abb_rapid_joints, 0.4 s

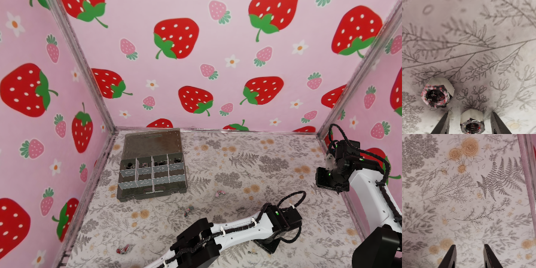R joints -13 94 81 -58 1 0, 357 -394 161, 31 -8 -95, -25 -97 0, 31. L joints -69 146 130 -71 -1 -32, 185 -162 15, 4 -3 -100, -60 -80 0, 46. Camera -55 53 890, 67 2 -75, 3 -100 0
T_ROB_R: MoveAbsJ [-13.3,93.9,81.0,-58.1,0.5,0.1], vmax, fine, tool0;
T_ROB_R: g_MoveTo 31.4;
T_ROB_L: MoveAbsJ [-68.9,146.4,129.6,-70.9,-1.0,-32.1], vmax, fine, tool0;
T_ROB_L: g_MoveTo 46.2;

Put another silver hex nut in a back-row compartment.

T_ROB_L: MoveAbsJ [-69.0,146.3,129.1,-70.5,-1.1,-32.1], vmax, fine, tool0;
T_ROB_L: g_MoveTo 46.8;
